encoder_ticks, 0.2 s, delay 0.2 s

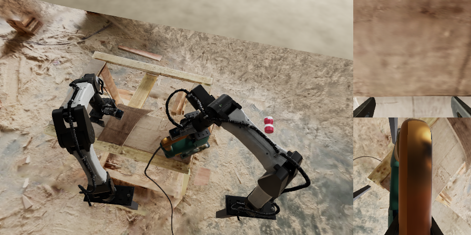R joints 46 99 103 -77 -18 -74, 222 -6 923, -2 42 -91, 84 50 20, 28. L joints 15 114 88 -68 5 118, 347 388 754, -5 -10 -99, -97 22 3, 94. Camera -102 14 1655, 47 3 -88, 9 -100 1
2575,3179,3223,1175,1847,1205,28,2221,3347,3044,1279,2102,3390,94

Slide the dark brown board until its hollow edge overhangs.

2600,3136,3331,1060,1857,1218,0,2131,3315,2996,1296,2104,3374,94
